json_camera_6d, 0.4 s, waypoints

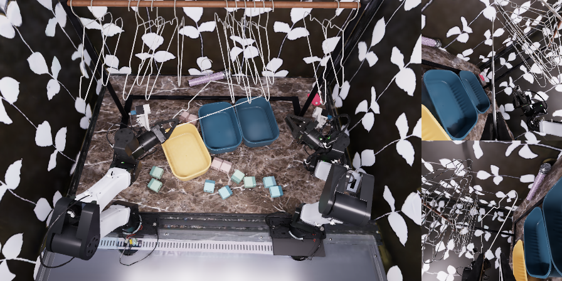R 284 -80 882, -67 -68 30, 6 36 93, 18. L -127 -66 854, 75 -59 31, 39 0 -92, 4. Camera 961, 0 -49 -87
{"right": {"position": [0.284, -0.080, 0.882], "rotation": [0.737, -0.645, 0.203, 0.057, 0.358, 0.932], "gripper": 0.018}, "left": {"position": [-0.127, -0.066, 0.854], "rotation": [-0.543, -0.809, -0.226, 0.386, 0.000, -0.923], "gripper": 0.004}}

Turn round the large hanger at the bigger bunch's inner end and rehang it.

{"right": {"position": [0.271, -0.058, 0.812], "rotation": [0.822, -0.405, -0.399, 0.487, 0.137, 0.863], "gripper": 0.019}, "left": {"position": [-0.131, -0.060, 0.832], "rotation": [-0.478, -0.621, -0.621, 0.718, 0.132, -0.684], "gripper": 0.000}}
